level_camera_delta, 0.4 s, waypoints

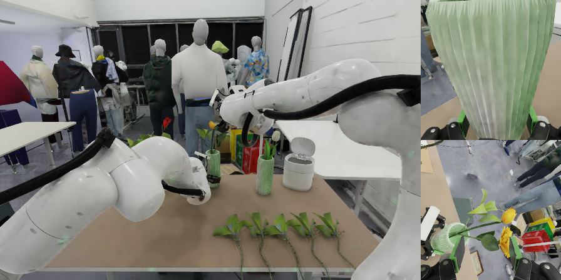R 36 271 1002, -48 53 70, 34 -62 71, 64. L 9 560 1047, 58 35 74, 79 0 -61, 73. Camera 606, 0 33 94, 100 1 0

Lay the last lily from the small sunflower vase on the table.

R469561535514509507501 L500500500500500500460
